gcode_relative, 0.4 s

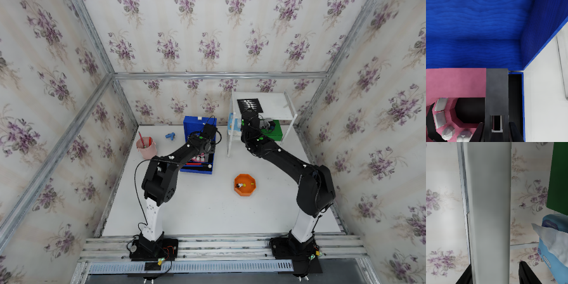R 519 -132 321, 97 -22 -14, -14 3 -99, 40. L 475 82 108, 57 -6 -82, -11 -99 0, 21. Camera -119 65 882, 63 -2 -77, -1 -100 1

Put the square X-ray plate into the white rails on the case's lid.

T1 G91 G1 X-17.9 Y-0.5 Z0.4 A-0.2 B-0.2 C-0.2 S40.3
T2 G91 G1 X0.3 Y-0.4 Z-0.7 A0.0 B0.1 C-0.1 S0.0
